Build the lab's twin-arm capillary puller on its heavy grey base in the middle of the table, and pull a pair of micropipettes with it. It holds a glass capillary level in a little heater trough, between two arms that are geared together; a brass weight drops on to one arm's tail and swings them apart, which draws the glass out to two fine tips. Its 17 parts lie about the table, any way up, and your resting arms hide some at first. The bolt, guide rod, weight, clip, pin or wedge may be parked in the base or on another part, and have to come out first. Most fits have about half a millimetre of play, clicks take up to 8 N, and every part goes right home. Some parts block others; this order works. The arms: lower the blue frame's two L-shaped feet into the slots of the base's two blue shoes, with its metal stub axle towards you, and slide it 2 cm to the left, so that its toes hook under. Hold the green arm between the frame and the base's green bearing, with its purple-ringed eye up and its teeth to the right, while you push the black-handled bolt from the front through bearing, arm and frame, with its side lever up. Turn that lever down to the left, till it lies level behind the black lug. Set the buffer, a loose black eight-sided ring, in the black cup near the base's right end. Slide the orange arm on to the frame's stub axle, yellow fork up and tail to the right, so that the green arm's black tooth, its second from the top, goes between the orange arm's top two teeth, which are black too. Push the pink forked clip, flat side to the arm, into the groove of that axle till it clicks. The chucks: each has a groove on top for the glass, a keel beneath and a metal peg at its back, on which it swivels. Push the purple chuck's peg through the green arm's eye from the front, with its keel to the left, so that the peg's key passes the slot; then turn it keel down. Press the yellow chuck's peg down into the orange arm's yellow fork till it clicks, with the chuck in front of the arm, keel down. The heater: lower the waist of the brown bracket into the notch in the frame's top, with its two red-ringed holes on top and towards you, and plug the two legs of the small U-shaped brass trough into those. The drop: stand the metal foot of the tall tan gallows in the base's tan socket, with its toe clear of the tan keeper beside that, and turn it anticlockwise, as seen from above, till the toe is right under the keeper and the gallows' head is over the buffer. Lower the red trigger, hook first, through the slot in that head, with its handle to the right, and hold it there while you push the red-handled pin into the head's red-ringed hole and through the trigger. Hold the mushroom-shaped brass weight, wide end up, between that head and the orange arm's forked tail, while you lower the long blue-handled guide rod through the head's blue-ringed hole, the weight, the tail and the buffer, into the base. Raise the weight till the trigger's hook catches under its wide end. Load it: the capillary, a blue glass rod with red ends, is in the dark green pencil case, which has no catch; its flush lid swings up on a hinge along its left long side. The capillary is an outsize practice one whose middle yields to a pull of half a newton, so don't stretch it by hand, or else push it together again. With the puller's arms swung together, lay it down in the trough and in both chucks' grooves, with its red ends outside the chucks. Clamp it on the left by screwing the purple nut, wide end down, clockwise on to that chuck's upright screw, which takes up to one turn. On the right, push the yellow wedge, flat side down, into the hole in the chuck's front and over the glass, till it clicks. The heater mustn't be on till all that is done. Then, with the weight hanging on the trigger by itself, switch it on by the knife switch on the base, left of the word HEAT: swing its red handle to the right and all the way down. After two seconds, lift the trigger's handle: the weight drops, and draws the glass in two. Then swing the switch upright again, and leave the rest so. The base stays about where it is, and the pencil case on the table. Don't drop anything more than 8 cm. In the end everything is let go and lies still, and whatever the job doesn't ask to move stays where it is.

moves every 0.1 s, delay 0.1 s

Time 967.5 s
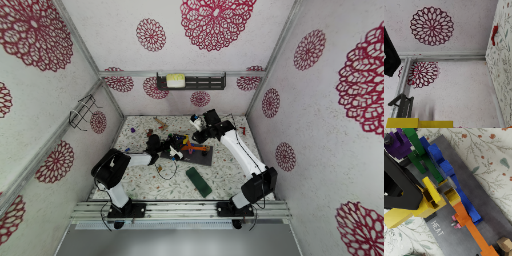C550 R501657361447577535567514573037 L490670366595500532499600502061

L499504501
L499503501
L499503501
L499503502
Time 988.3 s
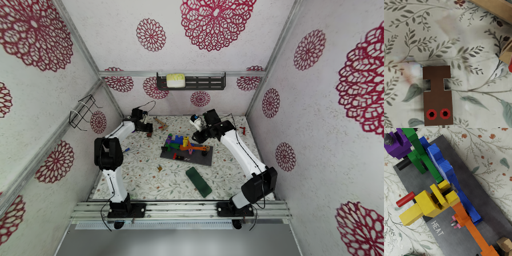C550 R501657361447577535567514573037 L412697410504585553599501489067

L494512505496496500500
L495511505496497500500
L495508504497498500500
L496506502497498500500
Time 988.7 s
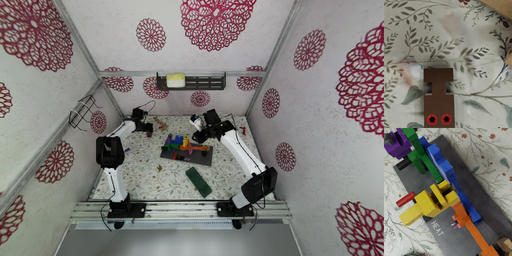C550 R501657361447577535567514573037 L412700411504586551600501491067

L496505501
L496505502
L496505501
L497505502
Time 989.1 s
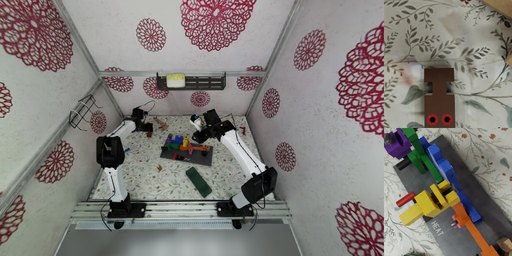C550 R501657361447577535567514573037 L412700411504586551600500492067

L497505502
L496505502
L497505501
L497505501
L496505501
L496506501
L497505501
L497506501
L497505501
L497505501
L497505501
L497505501
L496505501
L497505501
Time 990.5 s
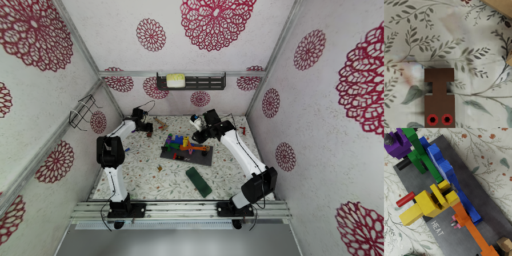C550 R501657361447577535567514573037 L412700411504586550600500492067

L497504501
L498502501
L498501501
L498501501
L498501501
L497513508
L497524515500499501500
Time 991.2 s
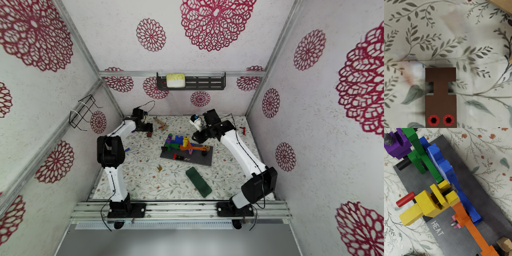C550 R501657361447577535567514573037 L411701412504587549600500493067

L496533520
L497534521501498501500
L497521518503498500500
L497512518504499500500
